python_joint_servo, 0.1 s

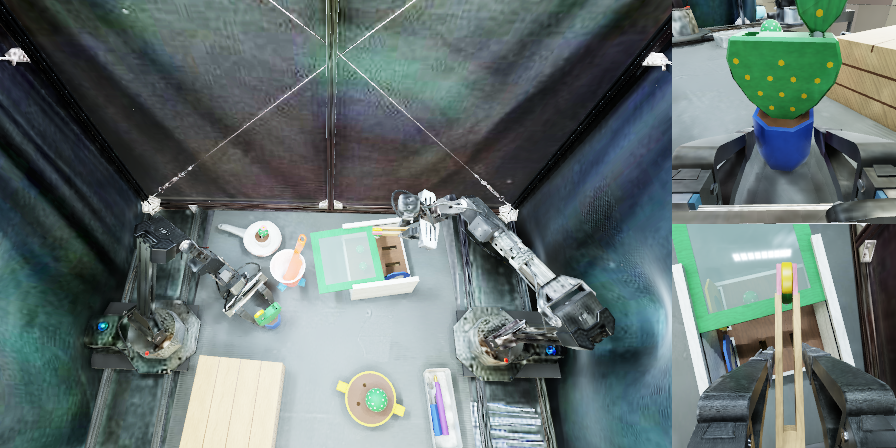R joints -58 -13 23 31 60 -66, 256 -196 216, 7 57 -82, 100 -7 4, 19. L joints 55 28 53 -83 79 172, 57 166 30, -64 -74 -20, -76 65 -1, 52. Camera -210 -10 1220, 43 -1 -90, 2 -100 2
right.servo_j([-1.018, -0.234, 0.399, 0.543, 1.046, -1.144])
right.gripper.move(0.019)
left.servo_j([0.962, 0.489, 0.926, -1.455, 1.371, 3.000])
left.gripper.move(0.052)

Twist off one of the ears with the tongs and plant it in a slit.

right.servo_j([-1.144, -0.189, 0.439, 0.652, 1.102, -1.359])
right.gripper.move(0.008)
left.gripper.move(0.040)
